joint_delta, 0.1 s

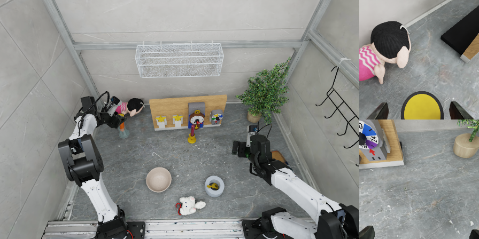R joints 15 63 32 -3 12 12, 338 -253 143, 84 0 -55, -4 -100 -5, 94. L joints 19 115 93 -32 38 46, 511 372 154, 64 -43 -64, -61 -79 -8, 67. Camera -132 49 879, 65 0 -76, -1 -100 -1

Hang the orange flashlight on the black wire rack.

L501496495505500501489
